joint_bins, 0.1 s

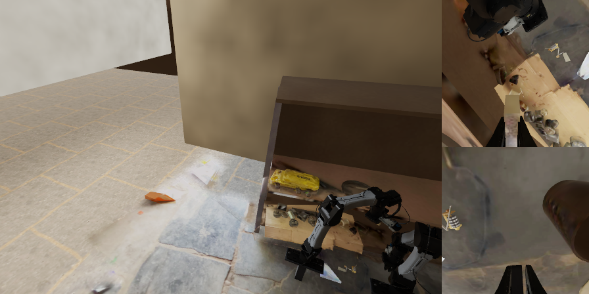R joints -6 92 28 -29 0 -3, 180 -238 130, -4 0 -100, -5 -100 0, 17. L joints -57 96 104 -74 -7 70, 224 -84 434, 32 -26 -91, -74 53 -41, 13. Camera -866 368 1417, 78 35 -53, 41 -91 0

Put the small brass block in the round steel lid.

140 127 124 131 127 117 44 141 137 145 129 132 139 0
